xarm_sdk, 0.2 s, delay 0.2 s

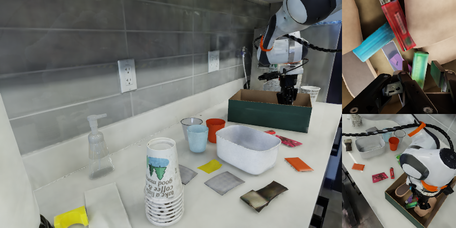R 497 -476 54, -10 -1 -100, -8 -100 2, 34. Camera 84 534 373, 75 -58 -32, -62 -79 -4
arm.set_servo_cartesian([496.8, -476.0, 53.7, 178.9, 5.4, -4.4])
arm.set_gripper_position(346)

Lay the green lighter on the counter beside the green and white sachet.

arm.set_servo_cartesian([502.1, -484.7, 44.8, 177.8, 4.8, -4.7])
